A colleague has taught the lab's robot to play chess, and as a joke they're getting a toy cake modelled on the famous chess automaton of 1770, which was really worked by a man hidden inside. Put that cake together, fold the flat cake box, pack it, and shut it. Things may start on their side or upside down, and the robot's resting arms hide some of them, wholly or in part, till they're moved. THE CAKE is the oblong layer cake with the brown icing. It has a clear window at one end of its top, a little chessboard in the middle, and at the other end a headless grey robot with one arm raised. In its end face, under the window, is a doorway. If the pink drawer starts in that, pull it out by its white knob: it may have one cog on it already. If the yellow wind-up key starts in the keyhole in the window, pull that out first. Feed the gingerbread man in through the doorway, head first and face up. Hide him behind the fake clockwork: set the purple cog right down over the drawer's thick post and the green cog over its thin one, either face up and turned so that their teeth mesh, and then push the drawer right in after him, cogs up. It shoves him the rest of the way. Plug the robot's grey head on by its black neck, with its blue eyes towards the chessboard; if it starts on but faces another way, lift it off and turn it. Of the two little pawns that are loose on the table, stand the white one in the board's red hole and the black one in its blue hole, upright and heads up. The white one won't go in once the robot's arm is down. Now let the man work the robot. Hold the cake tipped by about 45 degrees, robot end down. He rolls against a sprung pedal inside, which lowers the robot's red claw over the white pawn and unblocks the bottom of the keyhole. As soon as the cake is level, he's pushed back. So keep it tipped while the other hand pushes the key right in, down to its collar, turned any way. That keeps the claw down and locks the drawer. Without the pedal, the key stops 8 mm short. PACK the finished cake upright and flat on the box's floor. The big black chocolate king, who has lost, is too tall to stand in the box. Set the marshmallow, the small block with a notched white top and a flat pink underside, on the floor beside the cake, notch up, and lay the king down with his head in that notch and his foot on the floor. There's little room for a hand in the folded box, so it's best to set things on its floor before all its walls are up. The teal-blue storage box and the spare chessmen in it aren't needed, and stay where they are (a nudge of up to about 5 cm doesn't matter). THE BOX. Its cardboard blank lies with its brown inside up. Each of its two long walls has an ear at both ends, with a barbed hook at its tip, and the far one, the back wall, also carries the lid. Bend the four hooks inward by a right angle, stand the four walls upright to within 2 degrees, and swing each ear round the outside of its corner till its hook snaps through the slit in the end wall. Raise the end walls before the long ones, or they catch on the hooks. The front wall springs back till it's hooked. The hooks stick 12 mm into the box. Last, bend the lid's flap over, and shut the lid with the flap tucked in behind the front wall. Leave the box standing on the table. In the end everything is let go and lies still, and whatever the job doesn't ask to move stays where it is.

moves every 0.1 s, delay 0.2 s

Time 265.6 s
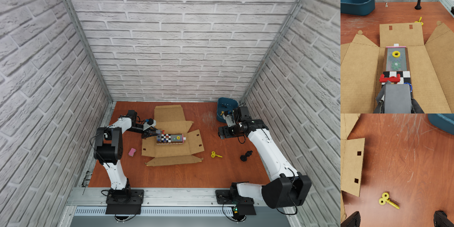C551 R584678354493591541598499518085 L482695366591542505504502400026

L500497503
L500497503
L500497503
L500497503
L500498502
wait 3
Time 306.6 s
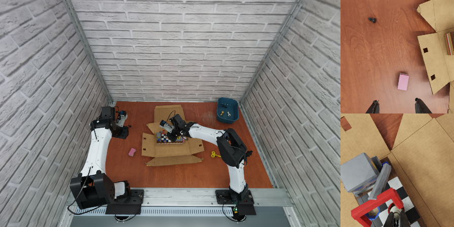C551 R497709369450582529548498588008 L434678354506591541598501482038

R500507500
R500510500499500499500
R501512499
R502513498
R502513498
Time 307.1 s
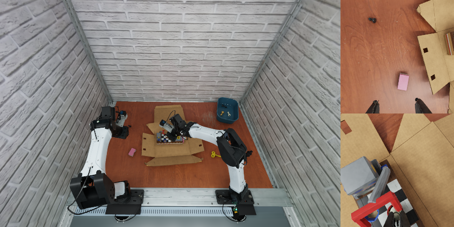C551 R497709370449581530548497588008 L434678354506591541598501482038

R502513498498500498500
R502513498498500498500
R502513498498500498500
R502513498498500498500
R502513498498500498500
R502513498498500498500
R502512498498500498500
R502512498498500498500
R502512498498500498500
R502511498
R502510498
R502510498
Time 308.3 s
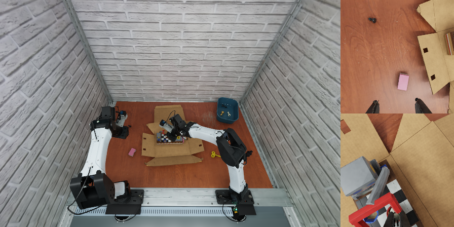C551 R497709370449581530548497588008 L434678354506591541598501482038

R502510498
R502509498
R502506498
R500500500500500500500
hold
R501499500
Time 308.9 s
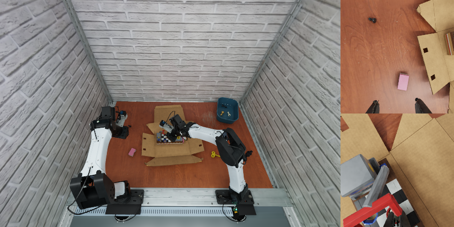C551 R497710370450581530548498588008 L434678354506591541598501482038

R501499499
R501498499
R502497499
R502497499
R502497499500500500514
R502497499500500500514
R502497499500500500509
R501496499
R501496499
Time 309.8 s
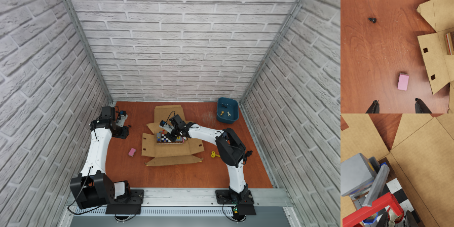C551 R497711370450581530548498588021 L434678354506591541598501482038

R501496499
R501496499
R501496499
R501495500
R501495500
R500495500
R500495500
R500495500
R501495500
R501495500
R500495500
R500495500
R500495500
R501495500
R500495500
R500495500
R500495500
R500495500
R500495500
R500495500
R500495501
R500495501
R500495501
R499496501
R499496501
R499497501
R500497501
R499497501501500501514
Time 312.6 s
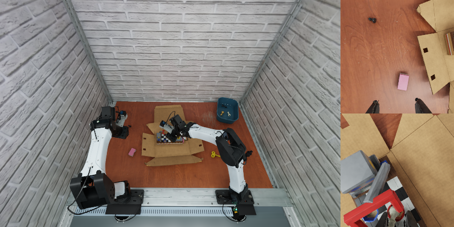C551 R497711369450582529548498588022 L434678354506591541598501482038

R499497501501500501514
R500497501500500501508
R500498501
R500498501
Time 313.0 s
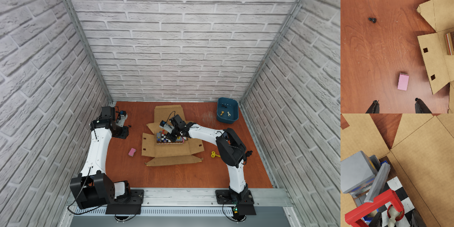C551 R497711369450582529548498588035 L434678354506591541598501482038

R500498501
R500498501
R499498501
R500498501
R499498501
R499498501
R500498501
R500498501
R499498501
R499498501
R500498501
R500498501
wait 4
R500496500500498500500
R500493500500496499500
R500493500500488498500
R498493501501480498500
R498495502501475497500
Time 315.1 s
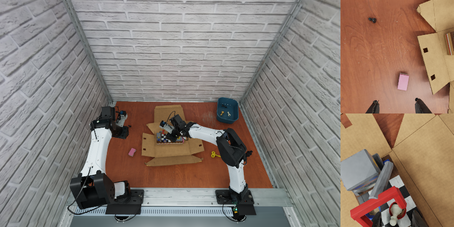C551 R497710368450582527546498589036 L434678354506591541598501482038

R500503500499472496500
R501514495497471493500
R502524491495469492500
R503526489495469491506
